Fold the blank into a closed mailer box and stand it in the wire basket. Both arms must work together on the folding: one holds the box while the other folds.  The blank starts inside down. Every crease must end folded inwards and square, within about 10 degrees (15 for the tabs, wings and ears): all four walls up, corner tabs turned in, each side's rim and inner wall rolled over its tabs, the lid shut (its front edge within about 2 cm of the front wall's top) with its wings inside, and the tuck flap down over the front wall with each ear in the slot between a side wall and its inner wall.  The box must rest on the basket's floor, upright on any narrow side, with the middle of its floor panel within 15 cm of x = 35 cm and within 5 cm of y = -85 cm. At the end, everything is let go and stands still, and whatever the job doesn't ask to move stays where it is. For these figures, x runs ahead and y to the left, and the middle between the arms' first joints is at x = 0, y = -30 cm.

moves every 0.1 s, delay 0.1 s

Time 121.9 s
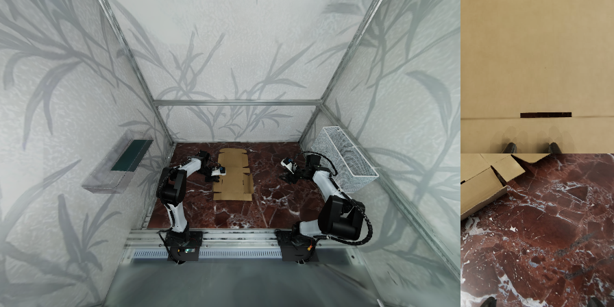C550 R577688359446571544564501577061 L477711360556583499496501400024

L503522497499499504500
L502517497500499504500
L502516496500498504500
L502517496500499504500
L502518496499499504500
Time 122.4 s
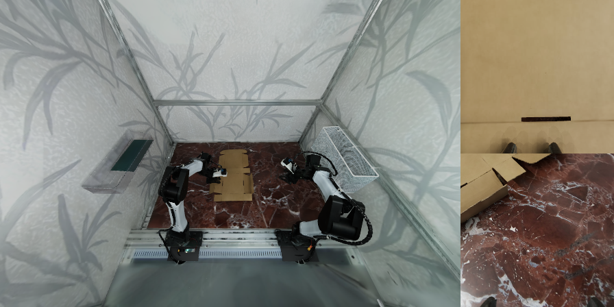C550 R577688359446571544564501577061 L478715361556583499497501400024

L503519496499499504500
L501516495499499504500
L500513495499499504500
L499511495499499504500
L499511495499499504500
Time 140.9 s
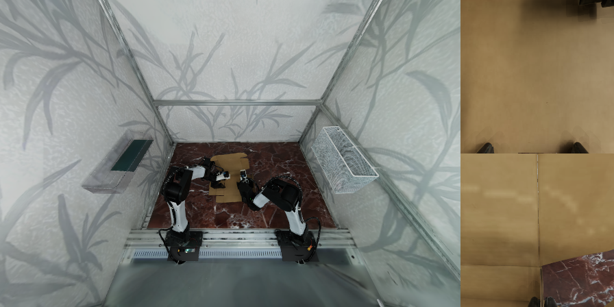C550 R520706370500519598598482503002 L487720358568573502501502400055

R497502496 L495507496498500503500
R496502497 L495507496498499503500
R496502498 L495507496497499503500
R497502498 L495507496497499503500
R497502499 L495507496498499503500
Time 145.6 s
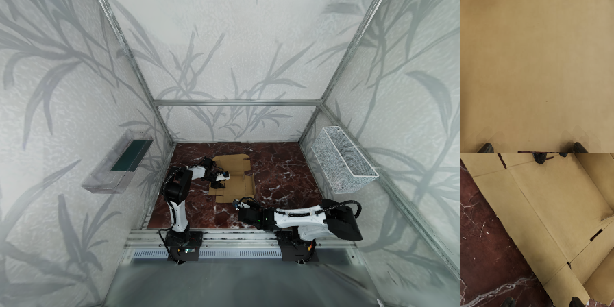C550 R517705317474569568548449571036 L487720358568573502501502400055

R505482509505505500500 L496506497498499503500
R506482512506506501500 L496506497498499503500
R505481514507507502500 L496506497498499503500
R504481515507507503500 L496506497498499503500
R504480516507507504500 L496506497498499503500
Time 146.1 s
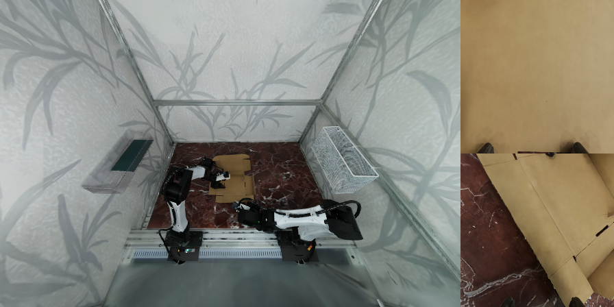C550 R517705316475571566546449573036 L487720358568573502501502400055

R504480516507507504500 L496506497498499503500
R504482515507507503500 L496506497498499503500
R505487513507506501500 L496506497498499503500
R506493511505505500500 L496506497498499503500
R505497507504503499500 L496506497498499503500
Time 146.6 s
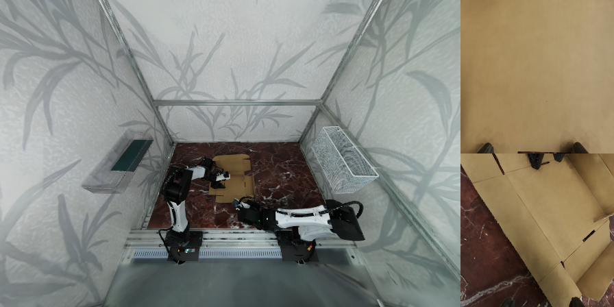C550 R517700319475566571551447568036 L487720358568573502501502400055

R503499504 L496506497498499503500
L496506497498499503500
L496506497498499503500
L496506497498499503500
R500502499 L496506497498499503500
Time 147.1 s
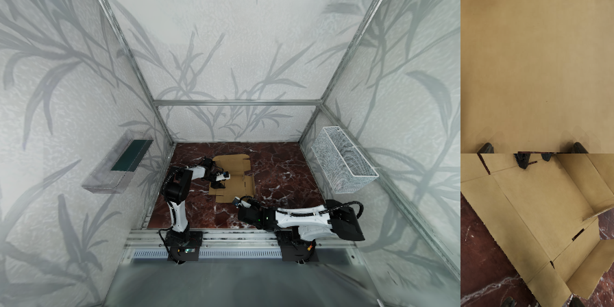C550 R518700320476565572552446566036 L487720358568573502501502400055

R500502499 L496506497498499503500
R500502499 L496506497498499503500
R500502499 L496506497498499503500
R500502499 L496506497498499503500
R500502499 L496506497498499503500
R500502499 L496506497498499503500
R500502499 L496506497498499503500
R500501499 L496506497498499503500
L496506497498499503500
R499504500501494494520 L496506497498499503500
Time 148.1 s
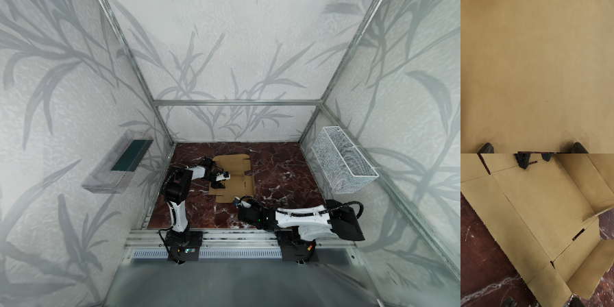C550 R518700320476565572552446566036 L487720358568573502501502400055

R498507501503488488520 L496506497498499503500
R497510502505484484510 L496506497498499503500
R495512503506482482500 L496506497498499503500
R494514504506480480500 L496506497498499503500
R493514504507479480500 L496506497498499503500
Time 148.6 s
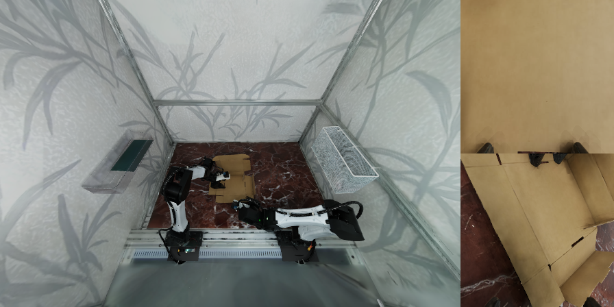C550 R518702320475564572530434569056 L487720358568573502501502400055

R493514504507479480500 L496506497498499503500
R493513503507478480500 L496506497498499503500
R492513503506478479500 L496506497498499503500
R492513504506479479500 L496506497498499503500
R492515504506480481500 L496506497498499503500
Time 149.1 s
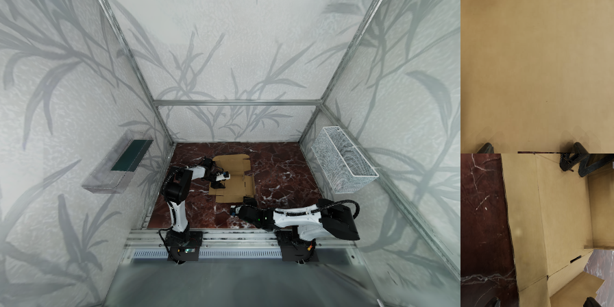C550 R516706322473564572495425566056 L487720358568573502501502400055

R493518504505482483500 L496506497498499503500
R495524504503487488500 L496506497498499503500
R495528505501492493500 L496506497498499503500
R495521504500495498500 L496506497498499503500
R495511507499497500500 L496506497498499503500
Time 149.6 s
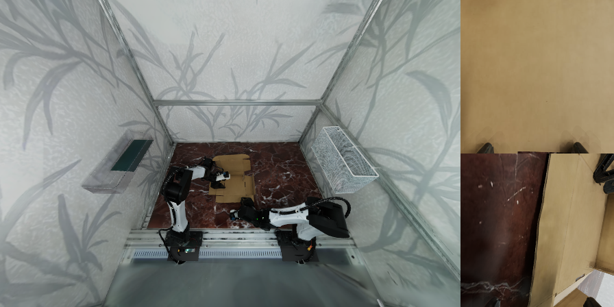C550 R517715324474566571474425560056 L487720358568573502501502400055

R493502511499498502500 L496506497498499503500
R494501514 L496506497498499503500
R494503514 L496506497498499503500
R493503512 L496506497498499503500
R493503507 L496506497498499503500
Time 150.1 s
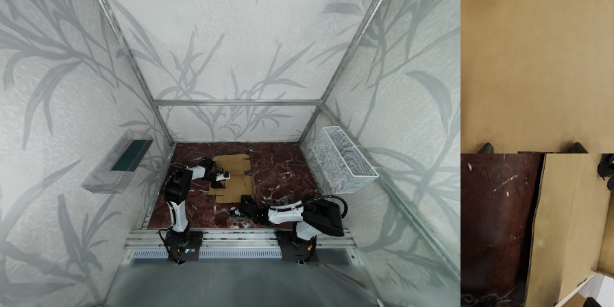C550 R517715329474565571475424560056 L487720358568573502501502400055

R492501507499497501500 L496506497498499503500
R491501507 L496506497498499503500
R492501509 L496506497498499503500
R493501510 L496506497498499503500
R492500508 L496506497498499503500
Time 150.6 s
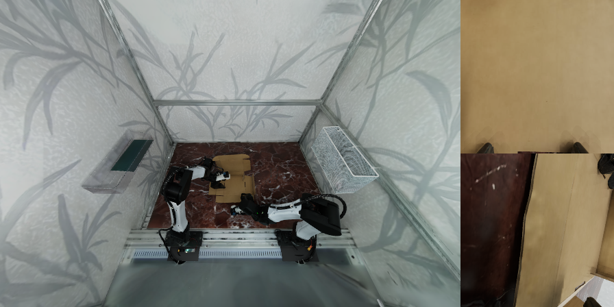C550 R517715332473565571474424560056 L487720358568573502501502400055

R492501505 L496506497498499503500
R491501503 L496506497498499503500
R491501502 L496506497498499503500
R492500502 L496506497498499503500
R492500502 L496506497498499503500
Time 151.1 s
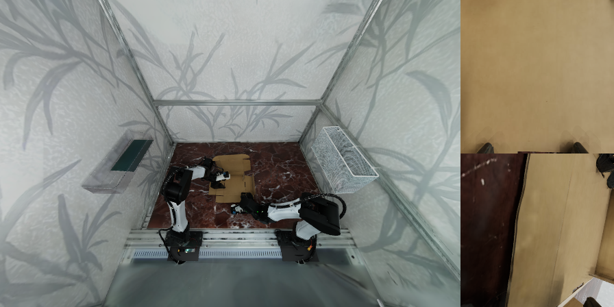C550 R517716333472565571473424559056 L487720358568573502501502400055

R494501502 L496506497498499503500
R496500501 L496506497498499503500
L496506497498499503500
L496506497498499503500
L496506497498499503500
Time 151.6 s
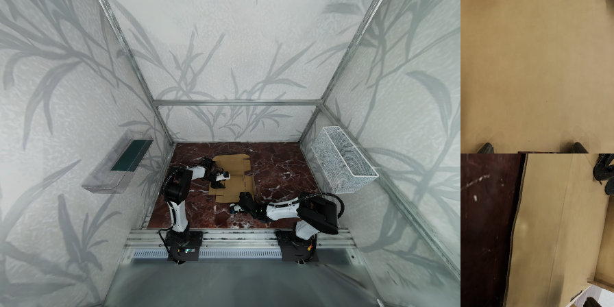C550 R515716333471565570474424560056 L487720358568573502501502400055

L496506497498499503500
R500493501 L496506497498499503500
R499486502 L496506497498499503500
R498478504 L496506497498499503500
R497470507 L496506497498499503500
R499471509 L496506497498499503500
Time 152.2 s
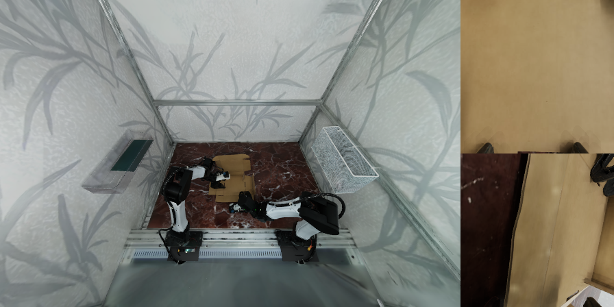C550 R514712334471566569473425560056 L487720358568573502501502400055

R502476508 L496506497498499503500
R504486507 L496506497498499503500
R504491507 L496506497498499503500
R503491509 L496506497498499503500
R502490507 L496506497498499503500
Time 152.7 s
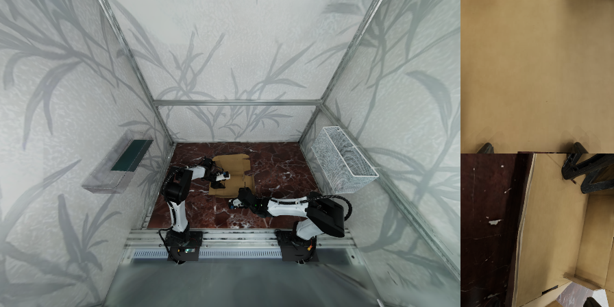C550 R514708337471567569473426561056 L487720358568573502501501400055

R502491508 L496506497498499503500
R501491509 L496506497498499503500
R501491510 L496506497498499503500
R501491508 L496506497498499503500
R500492505 L496506497498499503500
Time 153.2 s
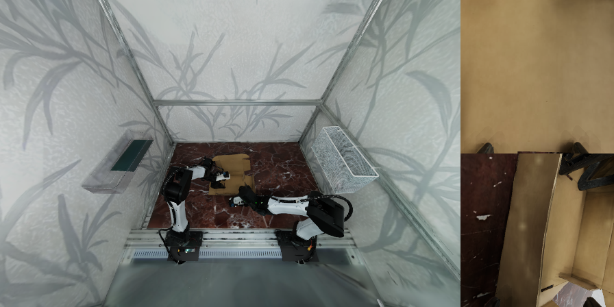C550 R514707340471567568473426561056 L487720358568573502501501400055

R500493503 L496506497498499503500
R500493503 L496506497498499503500
R500494503 L496506497498499503500
R501494503 L496506497498499503500
R500494503 L496506497498499503500
R500494503 L496506497498499503500
R500495502 L496506497498499503500
R505498490 L496506497498499503500
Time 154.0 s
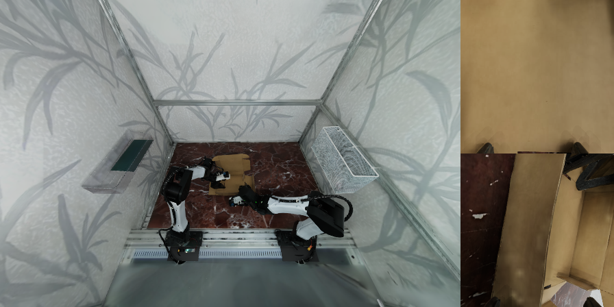C550 R514706340471567568472426561056 L487720358568573502501501400055

R509502479 L496506497498499503500
R521503479 L496506497498499503500
R530509482 L496506497498499503500
R537512489 L496506497498499503500
R538512492497501498500 L496506497498499503500
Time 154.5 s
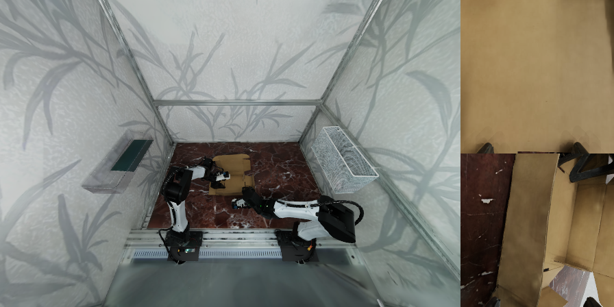C550 R522703336471562573477422558056 L487720358568573502501501400055

R527513501497499497500 L496506497498499503500
R515515508496497497500 L496506497498499503500
R504518514495496496500 L496506497498499503500
R497518516495495497500 L496506497498499503500
R492515509495494498500 L496506497498499503500
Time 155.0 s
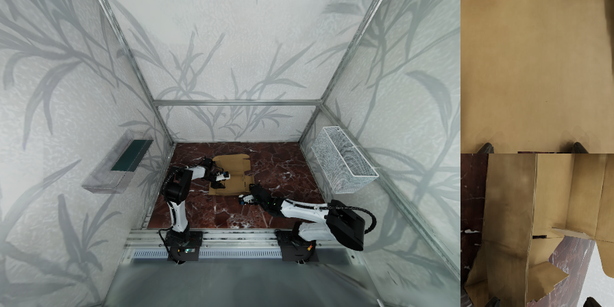C550 R529704343475563573477423559056 L487720358568573502501501400055

R486509508497494500500 L496506497498499503500
R483508506497494501500 L496506497498499503500
R483510507497495500500 L496506497498499503500
R484511504497496500500 L496506497498499503500
R486511501497496500500 L496506497498499503500
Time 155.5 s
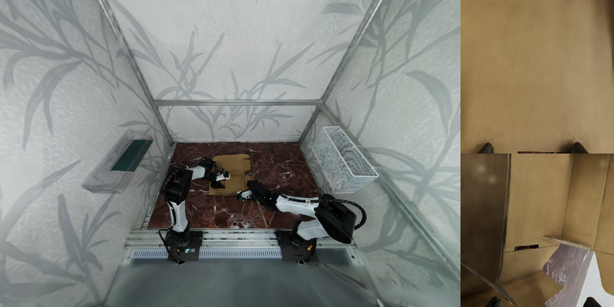C550 R525704349474563573476423558056 L487720358568573502501501400055

R487511499496496500500 L496506497498499503500
R487511498496496500500 L496506497498499503500
R486512497496496500500 L496506497498499503500
R486513496496497500500 L496506497498499503500
R489513495496497500500 L496506497498499503500
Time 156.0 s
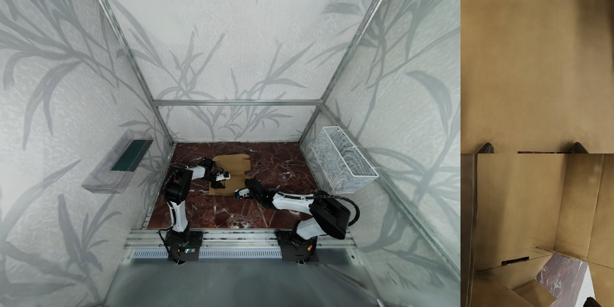C550 R523704351474563573476422558056 L487720358568573502501501400055

R492513494496497500500 L496506497498499503500
R493512492496497501500 L496506497498499503500
R493512492496497501500 L496506497498499503500
R493513492496497500500 L496506497498499503500
R493513491496497500500 L496506497498499503500
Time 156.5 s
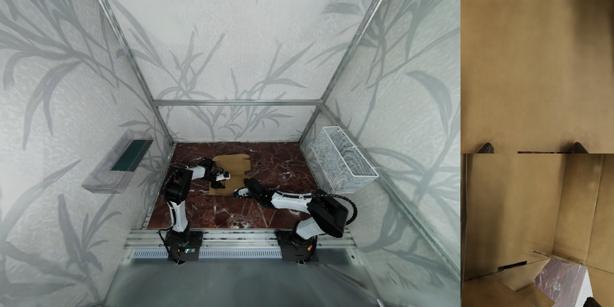C550 R522704351474563573476422558056 L487720358568573502501501400055

R495512492496497500500 L496506497498499503500
R496507494497498501500 L496506497498499503500
R499505496 L496506497498499503500
R500504497 L496506497498499503500
R501504497 L496506497498499503500
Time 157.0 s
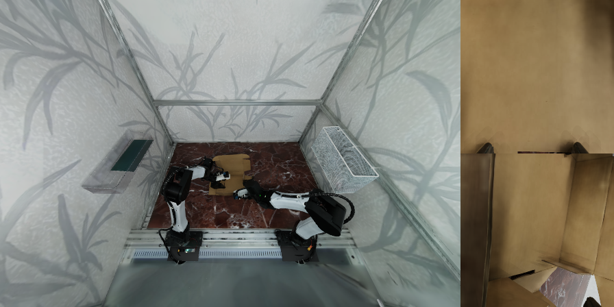C550 R521706350472565571475424560056 L487720358568573502501501400055

R501504497 L496506497498499503500
R501504497 L496506497498499503500
R501503498 L496506497498499503500
R501502499 L496506497498499503500
L496506497498499503500
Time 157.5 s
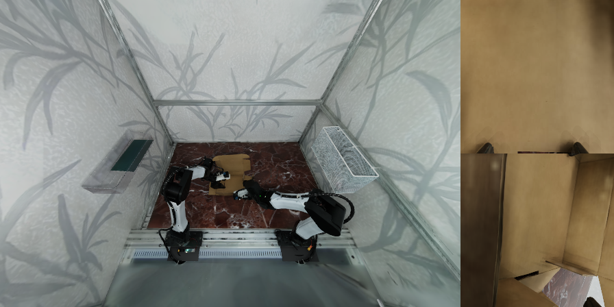C550 R521707349472565570475424560056 L487720358568573502501501400055

L496506497498499503500
L496506497498499503500
R508481495500500499495 L496506497498499503500
R514462490500500499495 L496506497498499503500
R515463490499507504490 L496506497498499503500
R512471494498513510490 L496506497498499503500
R509489497495519512490 L496506497498499503500
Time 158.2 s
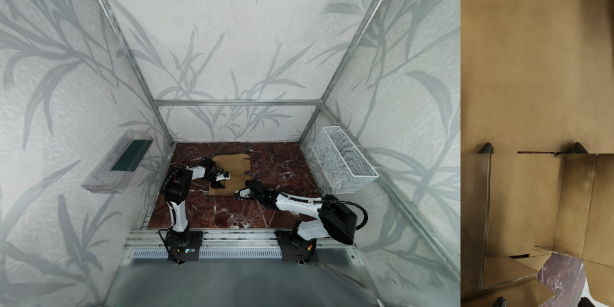C550 R523698346470564571481423561043 L487720358568573502501501400055

R511497498494523513490 L496506497498499503500
R510494500495525515490 L496506497498499503500
R510492501496526516494 L496506497498499503500
R510491502496527517500 L496506497498499503500
R510490503496527517500 L496506497498499503500
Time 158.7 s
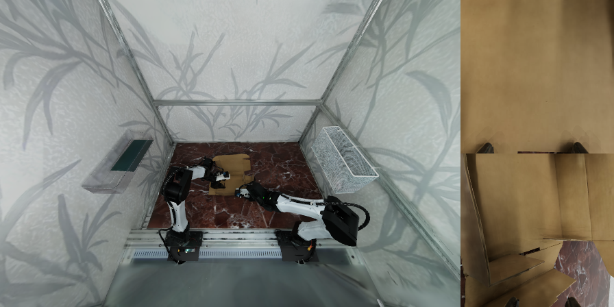C550 R525700343476567571510429570031 L487720358568573502501501400055

R509488504497528517500 L496506497498499503500
R509488504497528517500 L496506497498499503500
R509490503497528517500 L496506497498499503500
R511492502496528516500 L496506497498499503500
R511492502496527516500 L496506497498499503500
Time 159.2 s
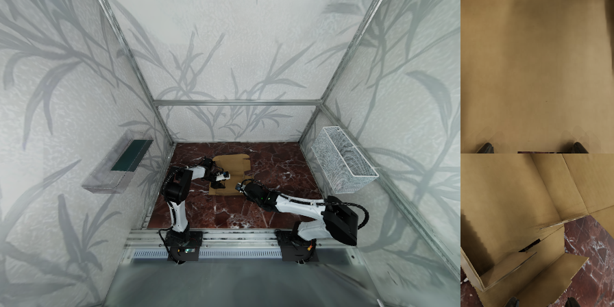C550 R526700342484568572547442566031 L487720358568573502501501400055

R511492502497527516500 L496506497498499503500
R511492502497527516500 L496506497498499503500
R510492501497527516500 L496506497498499503500
R510492501497528516500 L496506497498499503500
R510491501497528515500 L496506497498499503500
